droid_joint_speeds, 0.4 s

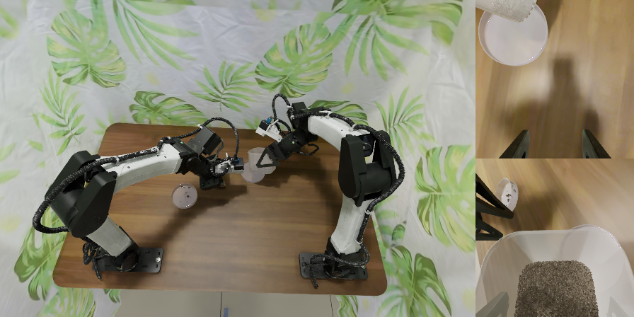R joints 15 113 81 -59 -46 -33, 315 -100 93, -20 69 -69, 66 -42 -62, 82. L joints -40 94 58 -32 18 39, 245 40 72, 8 -46 -88, -99 -14 -2, 45. Camera -122 -2 835, 51 -1 -86, 3 -100 3

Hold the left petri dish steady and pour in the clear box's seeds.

[-0.27, -0.04, -0.20, 0.32, -0.08, -0.48, 0.18, -0.24, 0.45, 0.61, -0.41, -0.26, -0.13, 0.54]
